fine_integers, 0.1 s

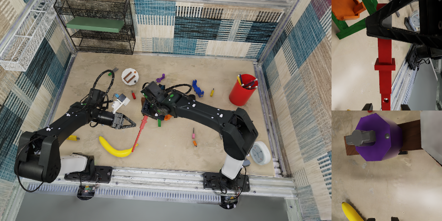R 257 62 145, 29 44 -85, -11 -87 -48, 14. L 191 123 145, 0 -91 -43, -43 -39 82, 25. Camera -184 -28 946, 49 1 -87, 6 -100 2
25673,6213,14478,-26221,2460,-3588,1376,19066,12284,14505,19728,-4417,2847,2539

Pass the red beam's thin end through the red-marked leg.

25694,6193,14669,-26176,2426,-3606,0,19089,12293,14596,19722,-4381,2878,2586
